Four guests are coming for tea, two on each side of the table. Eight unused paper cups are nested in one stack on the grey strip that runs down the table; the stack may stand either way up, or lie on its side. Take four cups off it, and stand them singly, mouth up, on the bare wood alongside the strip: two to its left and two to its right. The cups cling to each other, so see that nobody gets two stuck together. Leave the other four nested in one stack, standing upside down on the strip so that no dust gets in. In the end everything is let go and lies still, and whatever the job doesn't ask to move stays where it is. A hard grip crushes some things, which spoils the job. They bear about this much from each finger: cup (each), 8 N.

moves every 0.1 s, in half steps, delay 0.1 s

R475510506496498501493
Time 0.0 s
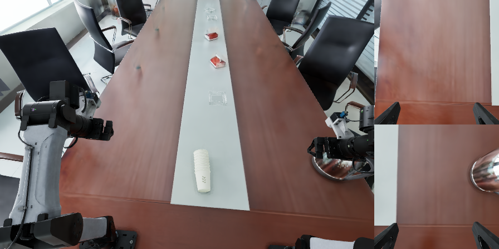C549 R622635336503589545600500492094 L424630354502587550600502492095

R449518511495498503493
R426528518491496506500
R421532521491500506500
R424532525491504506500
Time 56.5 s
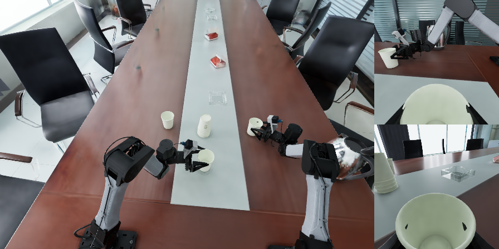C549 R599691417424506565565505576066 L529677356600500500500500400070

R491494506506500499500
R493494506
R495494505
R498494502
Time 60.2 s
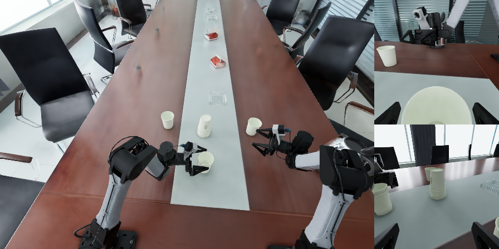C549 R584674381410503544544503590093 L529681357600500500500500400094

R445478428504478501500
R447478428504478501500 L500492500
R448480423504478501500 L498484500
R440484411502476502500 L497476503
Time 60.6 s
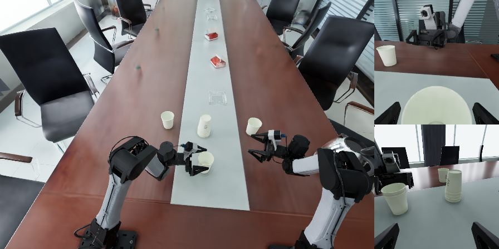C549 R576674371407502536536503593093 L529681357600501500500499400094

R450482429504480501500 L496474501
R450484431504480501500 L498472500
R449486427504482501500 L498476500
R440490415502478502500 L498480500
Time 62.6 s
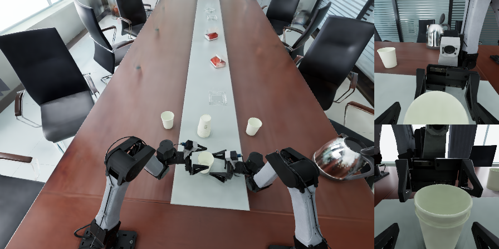C549 R529688355401500514514499599093 L529678357600500500500500400094

R480518504489504496500
R485516505491504498500
R487512507491504498500
R485508507493504497500
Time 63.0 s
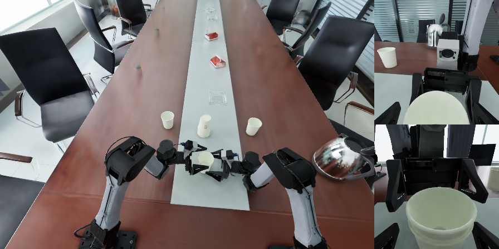C549 R526689356401500516516499599093 L529678357600500500500500400094

R483508508494504499500
R483508508494504499500
R487510505494504499500
R492510500493502497500
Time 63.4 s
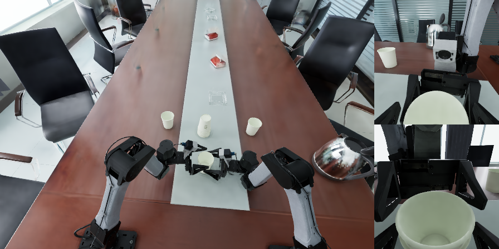C549 R524688358402500517517499598093 L529678357600500500500500400094

R495510497493502497500
R497510497493502497500
R497508497493500497500
R497508497493500497500
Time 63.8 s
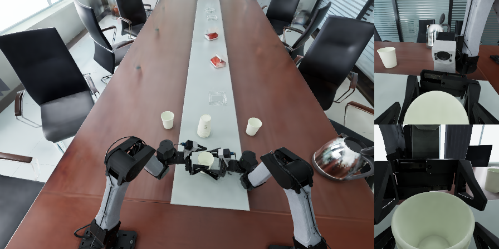C549 R523689358402500518518499598093 L529678357600500500500500400094

R499508496493500497500
R499504496
hold
hold
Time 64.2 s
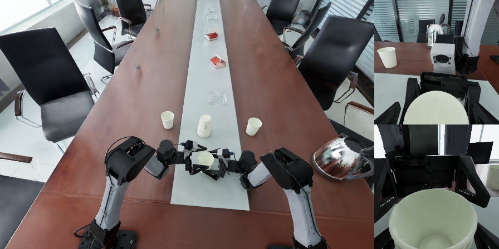C549 R523690358402502518518502598093 L529678357600500500500500400094

R502498498
R502496498
R502496498
R502494498
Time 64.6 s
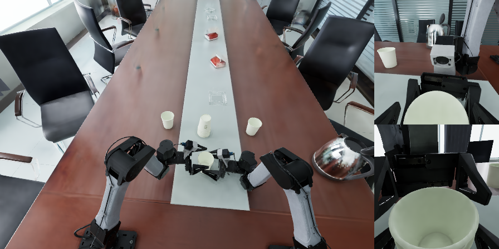C549 R523691357402502518518502598093 L529678357600500500500500400094

R500494500
R500492500
R500492502
R500492502
R500492500
R500492500
R500492502
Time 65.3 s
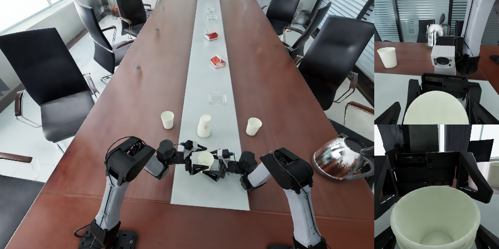C549 R523690357402502518518503598093 L529678357600500500500500400094

R500496500
hold
hold
hold
R500500500500500502476 L500500502498500500479
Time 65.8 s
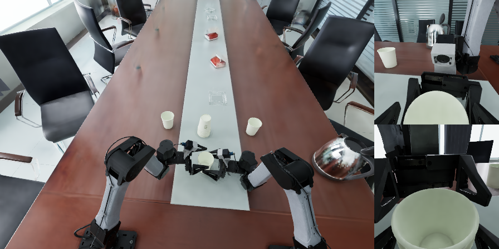C549 R523690357402502518518502598093 L529678357600500500500500400094

R500500500500500502476 L500500502498500500479
R500500500502500502486 L500498502498500500488
hold
R500504500
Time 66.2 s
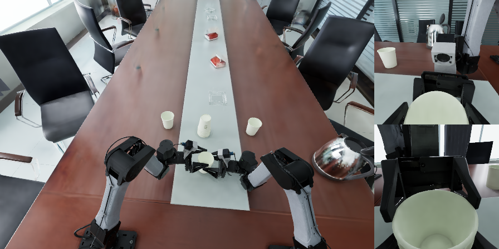C549 R523689357402501518518502598070 L529678357600500500500500400074

R500506500
R500506500498500498494 L500502500498500500494
R500508500498500498494 L500502500498500500494
R500508500
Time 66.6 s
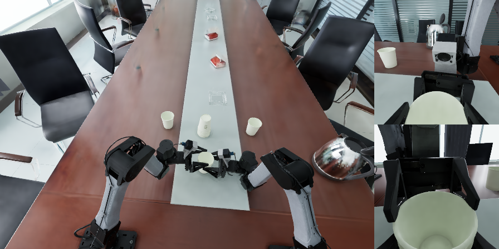C549 R523689357402500518518501598068 L529678357600500500500500400070

R500506500
R500506500
R500508500498500498507
R500506500 L500496500
R500506500 L500490500
R500506500 L500474500
R500506500 L500458500
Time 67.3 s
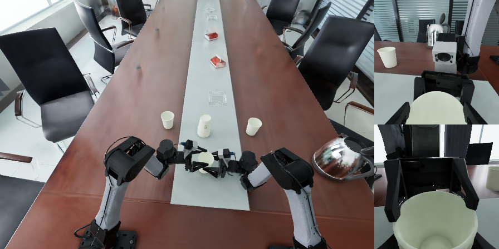C549 R523689357402500518518502598068 L529678357600501500500498400070

R500506500 L500434500
R500506502 L502412500505500495500
R500508502 L502386500508500492500
R502516502495500497500 L502368500514500489500
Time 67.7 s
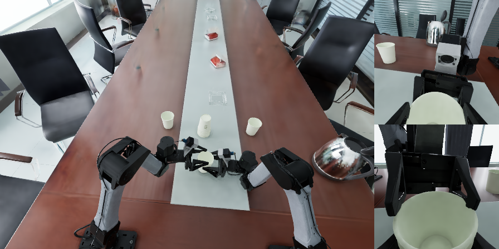C549 R523688357402500517517501598068 L528670357600503501501495400068

R502510502 L504400499511502494500
R502506502 L504430501
R502506502 L505446503493502506500
R526488498 L484468500491500506500
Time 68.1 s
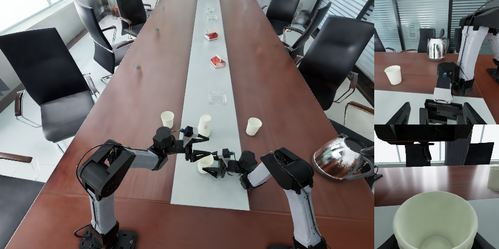C549 R523689357402501517517502598068 L528654357600499500500500400068

R550470493 L462482496495500505500
R561460487500502500500 L452504496493500506500
R577454495500506500500 L439520503493498506500
R579448503506508501500 L434518506497496503500
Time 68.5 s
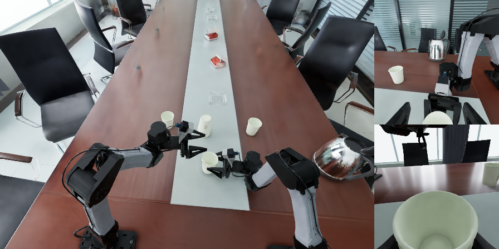C549 R531689357402503522522505597068 L521650357600500502502498400068

R580444509511508502500 L425510512502494500500
R556450504511504502500 L448502505
R553456507511504502500 L454510516504494499500
R557464510511506502500 L457524528502490502500
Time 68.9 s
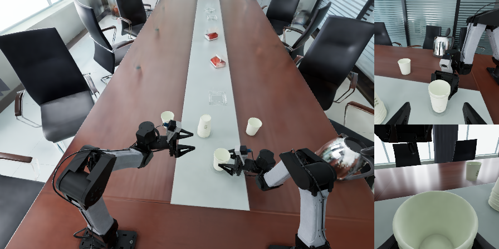C549 R543685361405504530530506595068 L511651360600501507507497400068

R571464515511510502500 L446540543500484502500
R560464513513510501500 L459538536500486502500
R560460513513510501500 L463546537500484502500
R561458515512510499500 L462554543499482504500
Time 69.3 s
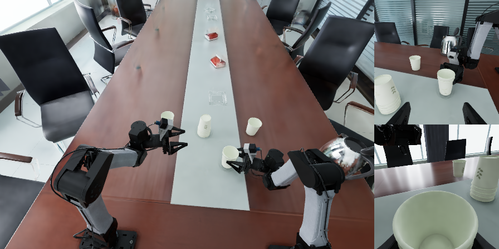C549 R555686365408504539539507592068 L502654367599501516516496401068

R572458519512512499500 L449562558499476504500
R561460515512508499500 L458554550499480504500
R559462516512508499500 L459548548501478504500
R559462518514508499500 L459542548505478503500
